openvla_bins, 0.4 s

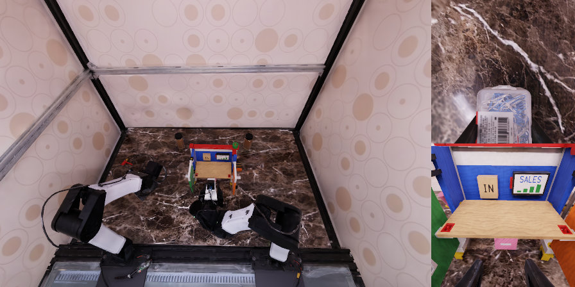R -16 196 842, 3 -60 80, 100 2 -3, 46. L -355 233 923, -39 33 86, 62 -60 51, 49. Camera 885, -1 -64 -77

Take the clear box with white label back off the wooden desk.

128 128 128 128 128 128 124 128 132 133 128 128 128 14
